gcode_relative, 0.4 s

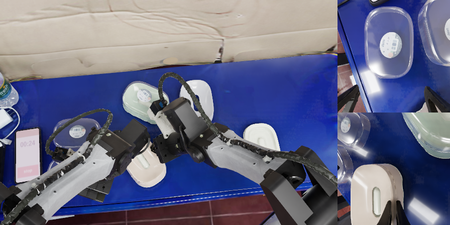R 260 -1 49, 20 56 -80, 43 -79 -45, 9. L 203 156 60, 14 38 -91, 94 -35 -1, 92. Camera -27 -8 932, 40 -4 -92, -10 -100 0

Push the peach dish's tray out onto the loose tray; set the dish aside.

T1 G91 G1 X-0.7 Y-52.6 Z12.8 A0.1 B0.0 C-4.7 S3.0
T2 G91 G1 X-0.2 Y-17.5 Z8.1 A-0.8 B-0.6 C-2.8 S69.3
